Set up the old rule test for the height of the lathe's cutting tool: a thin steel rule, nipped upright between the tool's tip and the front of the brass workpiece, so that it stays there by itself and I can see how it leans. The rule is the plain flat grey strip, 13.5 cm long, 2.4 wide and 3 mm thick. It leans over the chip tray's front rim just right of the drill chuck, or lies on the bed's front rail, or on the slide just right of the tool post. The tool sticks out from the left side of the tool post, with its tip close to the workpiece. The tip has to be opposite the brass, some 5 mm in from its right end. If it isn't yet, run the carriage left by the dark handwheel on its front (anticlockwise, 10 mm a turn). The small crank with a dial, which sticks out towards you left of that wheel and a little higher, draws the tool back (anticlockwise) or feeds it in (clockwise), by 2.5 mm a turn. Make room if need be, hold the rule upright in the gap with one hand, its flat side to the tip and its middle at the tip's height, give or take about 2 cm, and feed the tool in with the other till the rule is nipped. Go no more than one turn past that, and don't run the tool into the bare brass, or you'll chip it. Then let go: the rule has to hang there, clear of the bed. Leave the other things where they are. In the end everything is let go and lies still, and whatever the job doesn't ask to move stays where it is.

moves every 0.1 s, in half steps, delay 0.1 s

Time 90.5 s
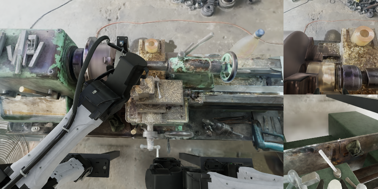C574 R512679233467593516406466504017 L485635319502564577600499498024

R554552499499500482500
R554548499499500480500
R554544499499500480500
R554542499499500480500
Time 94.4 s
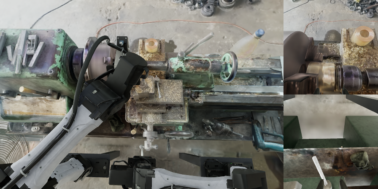C574 R497687234496599515400495503017 L485635319502564577600499498026

R494498500502502492529 L499482488500500500510
R492498502502502498529 L499464478
R498468500502502500514 L502448474
R502446500 L501444476506498494500
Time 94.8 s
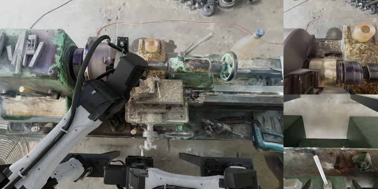C574 R496686234500599514400499503045 L485633317501566575600503497037

R502436500 L499452480506496492500
R502454500 L499466488506494492500
R504434500 L498454466504494492508
R508408500 L495436440502494494508
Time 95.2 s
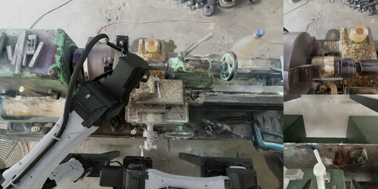C574 R495678234501599514400501503045 L485628314502566575600503495039

R500422500 L499438452507494490500
R498454500504502506500 L497452480511492487500
R508482500 L494480496507490490500
R512486501 L498496500502492494500
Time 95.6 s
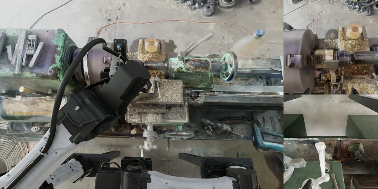C574 R494670234500599514400500503045 L485620307503565576600502495044

R510486501 L498498500502494496500
R510486501 L500498500500494496500
R506486500
R504486498
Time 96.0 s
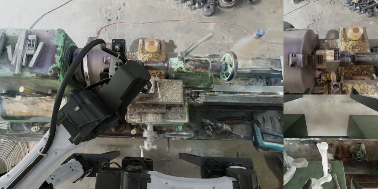C574 R495669234501599514400501504045 L485620307502564577600501497044

R502488500
R502490502
R502496502
R502500502
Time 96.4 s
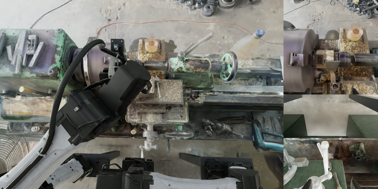C574 R495668233500599514400499504045 L485619307502564577600499498044

hold
hold
hold
hold
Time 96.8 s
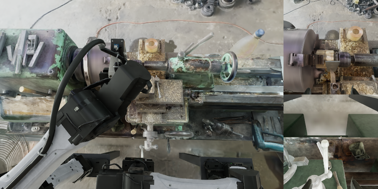C574 R495668234500599515400499504045 L485619307502564577600499498044

hold
hold
hold
hold
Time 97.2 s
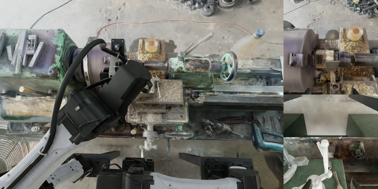C574 R495668234500599515400499504045 L485620307501564577600500498044

hold
hold
hold
hold
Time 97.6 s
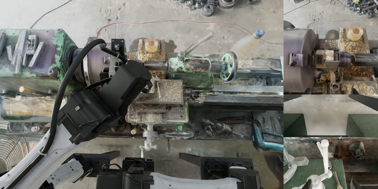C574 R495668234500599515400499504045 L485620307501564577600500498044

hold
hold
hold
hold
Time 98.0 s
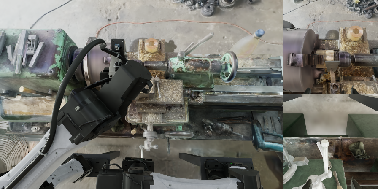C574 R495668234500599515400499504045 L485620307501564577600500498044

done
